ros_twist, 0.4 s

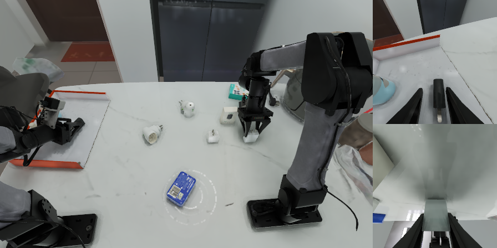R 259 -289 40, -46 -1 -89, 1 -100 0, 42. L 343 354 35, 78 -38 -50, -44 -90 -1, 46. Camera -84 -2 563, 60 -8 -79, -9 -100 4

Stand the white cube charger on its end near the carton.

right_twist: {linear: {x: -0.002, y: -0.001, z: 0.000}, angular: {x: 0.00, y: -0.01, z: 0.00}}
right_gripper: {position: 0.071}
left_twist: {linear: {x: -0.001, y: -0.001, z: -0.003}, angular: {x: -0.02, y: 0.00, z: 0.01}}
left_gripper: {position: 0.027}
